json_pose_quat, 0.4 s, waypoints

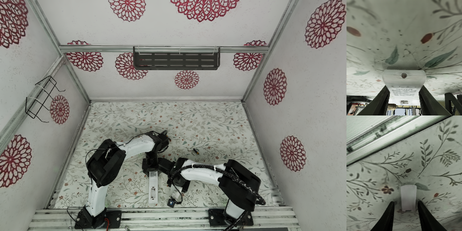R 140 -67 19, -1 0 -100, 38 93 0, 43. L 204 65 19, -35 0 -94, 4 -100 -1, 49. Camera -107 -26 915, 62 -2 -78, -2 -100 1
{"right": {"position": [0.140, -0.067, 0.019], "rotation": [0.006, -0.194, -0.981, 0.000], "gripper": 0.043}, "left": {"position": [0.204, 0.065, 0.019], "rotation": [0.002, -0.984, -0.022, 0.179], "gripper": 0.049}}

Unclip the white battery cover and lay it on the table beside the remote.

{"right": {"position": [0.142, -0.067, 0.059], "rotation": [0.004, -0.362, -0.932, -0.003], "gripper": 0.044}, "left": {"position": [0.206, 0.064, 0.017], "rotation": [0.005, -0.985, -0.021, 0.169], "gripper": 0.035}}
